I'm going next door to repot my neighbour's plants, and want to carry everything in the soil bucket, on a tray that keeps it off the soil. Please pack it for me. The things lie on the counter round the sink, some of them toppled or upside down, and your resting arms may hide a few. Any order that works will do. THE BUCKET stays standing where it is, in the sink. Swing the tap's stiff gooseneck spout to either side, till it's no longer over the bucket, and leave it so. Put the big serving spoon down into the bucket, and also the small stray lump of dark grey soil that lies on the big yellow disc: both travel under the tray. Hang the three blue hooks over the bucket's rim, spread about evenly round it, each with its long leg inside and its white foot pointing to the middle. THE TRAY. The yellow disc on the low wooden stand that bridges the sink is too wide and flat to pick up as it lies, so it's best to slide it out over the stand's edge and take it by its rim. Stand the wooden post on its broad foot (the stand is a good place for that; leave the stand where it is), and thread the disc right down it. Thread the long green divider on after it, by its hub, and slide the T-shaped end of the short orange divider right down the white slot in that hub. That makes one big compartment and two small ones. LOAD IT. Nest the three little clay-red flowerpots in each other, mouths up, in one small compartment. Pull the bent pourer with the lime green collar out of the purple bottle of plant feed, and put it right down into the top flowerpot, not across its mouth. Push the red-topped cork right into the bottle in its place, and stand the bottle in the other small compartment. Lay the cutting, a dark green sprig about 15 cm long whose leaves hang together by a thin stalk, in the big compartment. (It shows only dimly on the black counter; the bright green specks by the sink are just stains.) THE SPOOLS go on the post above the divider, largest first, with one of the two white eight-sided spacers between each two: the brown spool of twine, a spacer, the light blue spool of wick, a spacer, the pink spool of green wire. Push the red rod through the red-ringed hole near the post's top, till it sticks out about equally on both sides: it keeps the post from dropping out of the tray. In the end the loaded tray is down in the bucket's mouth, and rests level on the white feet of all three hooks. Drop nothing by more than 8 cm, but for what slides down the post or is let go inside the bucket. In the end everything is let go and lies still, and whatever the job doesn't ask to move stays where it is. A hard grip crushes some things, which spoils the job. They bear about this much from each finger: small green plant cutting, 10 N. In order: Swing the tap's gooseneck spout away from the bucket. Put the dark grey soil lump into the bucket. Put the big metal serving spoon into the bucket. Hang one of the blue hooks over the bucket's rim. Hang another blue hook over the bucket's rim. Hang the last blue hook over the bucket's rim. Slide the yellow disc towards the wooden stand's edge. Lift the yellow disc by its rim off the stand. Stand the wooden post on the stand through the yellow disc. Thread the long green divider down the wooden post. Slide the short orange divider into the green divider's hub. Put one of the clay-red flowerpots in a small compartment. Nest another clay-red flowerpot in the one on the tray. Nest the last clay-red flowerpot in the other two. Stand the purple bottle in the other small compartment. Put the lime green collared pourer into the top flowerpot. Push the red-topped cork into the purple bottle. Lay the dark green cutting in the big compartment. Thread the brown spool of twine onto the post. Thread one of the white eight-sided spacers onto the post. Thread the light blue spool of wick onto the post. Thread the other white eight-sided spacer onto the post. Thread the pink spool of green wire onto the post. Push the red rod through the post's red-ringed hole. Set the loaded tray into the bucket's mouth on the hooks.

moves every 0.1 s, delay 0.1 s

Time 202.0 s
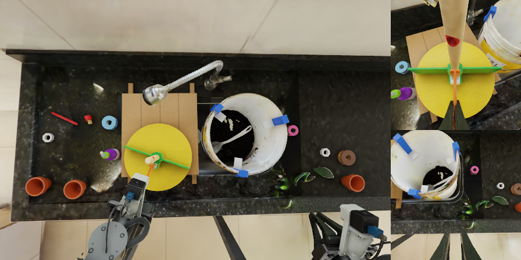C584 R578609210500582557600499502016 L475626227524571567594499467003

L500517500
L499518499497499502497
L498516499496499502497
L499513499496500501497
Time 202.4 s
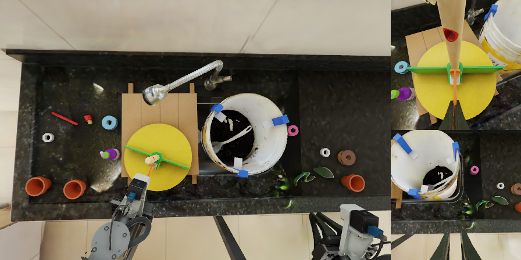C584 R578609210500582557600499502016 L475628227523570567595500467003

L499512499496500501498
L499511499496500501498
L499511499496500501497
L499509500
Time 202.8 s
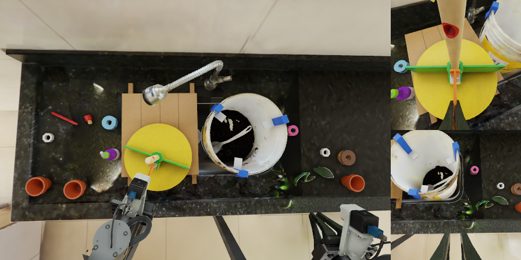C584 R578609210500582557600499502016 L475629227523571566595500467004

L499505500
L500502500
hold
hold
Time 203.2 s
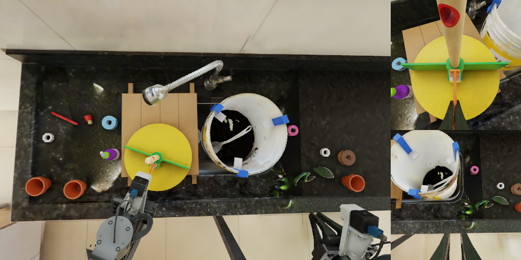C584 R578609210500582557600499502016 L475631227523572565595500467004

L500502501
L500505501
L500506500
L500507500
L500508500
L499509499
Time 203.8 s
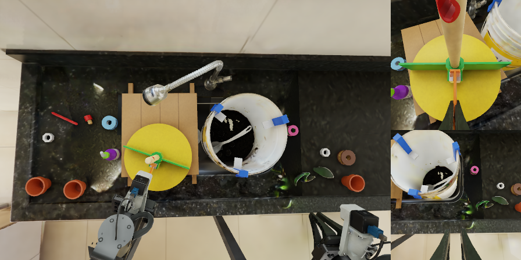C584 R578609210500582557600499502016 L475632227522573565595500467004

L499510499
L500510499
L500508499
L500509498
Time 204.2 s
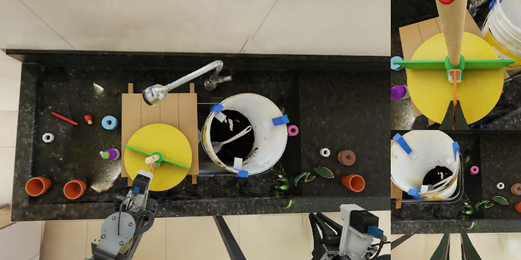C584 R578609210500582557600499502016 L475635227522573565595500467004

L500509499
L499509499
L499510498
L500509499
